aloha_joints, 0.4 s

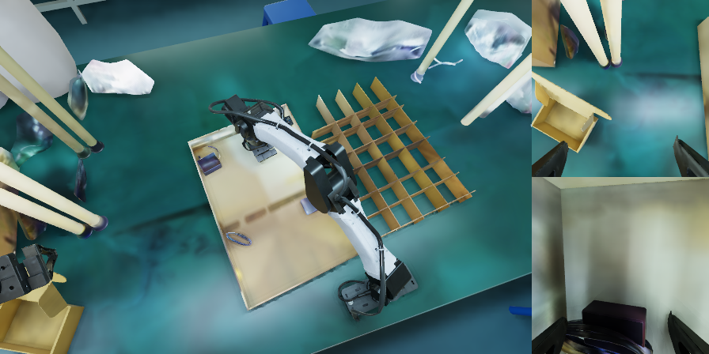R joints 20 149 133 -62 21 104, 536 -178 31, 31 -26 -91, -95 -11 -29, 91. L joints 13 77 99 -84 7 11, 277 352 321, 49 -1 -87, 0 -100 1, 92. Camera 68 -15 819, 39 -15 -91, -36 -93 0
[0.219, 1.347, 1.730, -1.463, 0.127, 0.194, 1.00, 0.350, 2.598, 2.324, -1.089, 0.374, 1.811, 0.99]

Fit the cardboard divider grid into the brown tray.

[0.219, 1.347, 1.730, -1.463, 0.127, 0.194, 1.00, 0.343, 2.362, 2.227, -1.212, 0.361, 1.732, 0.99]
